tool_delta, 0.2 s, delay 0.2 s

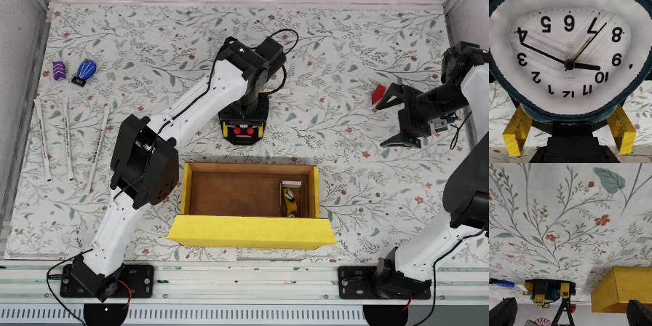R 321 766 344, -52 86 0, -1 0 -100, 91. L 6 805 366, 1 100 -1, 100 -1 -3, 35. Camera 867, 1 95 31, 100 -1 0

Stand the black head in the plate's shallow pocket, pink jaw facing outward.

R500500500500500500501 L503500502500502499489
